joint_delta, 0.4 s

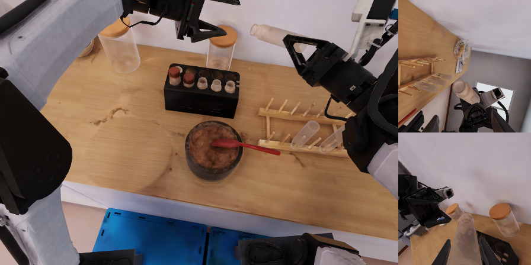R joints -17 69 37 32 -50 33, 368 -207 291, 84 54 1, 46 -70 -54, 30. L joints -20 121 117 -36 63 -62, 435 -90 296, 3 -96 -29, 14 -28 95, 54. Camera 52 0 556, 46 -7 -89, -7 -100 4

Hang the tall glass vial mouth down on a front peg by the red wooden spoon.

R568455579202699369494 L493490484510479529501
